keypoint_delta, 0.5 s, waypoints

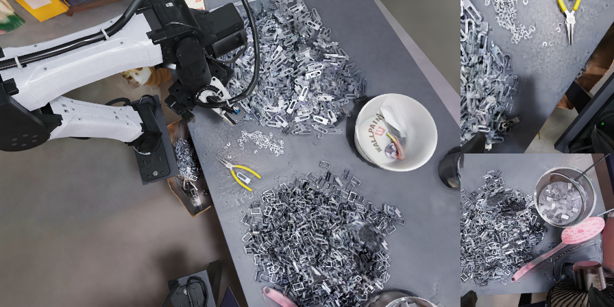R 204 443 -220, 42 90 14, 28 1 -96, 92. L -53 605 237, 11 99 -11, -67 -1 -75, 91. Camera 750, 0 98 20, 100 0 0

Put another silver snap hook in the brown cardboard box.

R500500500500500500500500500 L501493500502502499510498504
